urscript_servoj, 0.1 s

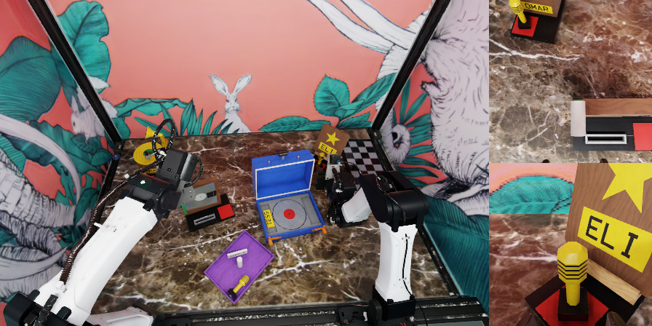R joints 6 125 43 70 4 2, 500 -272 54, 98 0 -21, 0 -100 0, 41. L joints -25 75 72 -57 -26 -37, 314 234 227, 59 20 -78, 31 -95 -1, 31. Camera -86 54 827, 63 -3 -78, -6 -100 -1
servoj([0.1068, 2.1786, 0.7570, 1.2202, 0.0700, 0.0374]) # right
rq_move(146) # right
servoj([-0.4420, 1.3060, 1.2534, -0.9864, -0.4576, -0.6423]) # left
rq_move(172) # left

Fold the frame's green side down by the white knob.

rq_move(143) # right
servoj([-0.4284, 1.3107, 1.2138, -0.9355, -0.4303, -0.6291]) # left
rq_move(175) # left
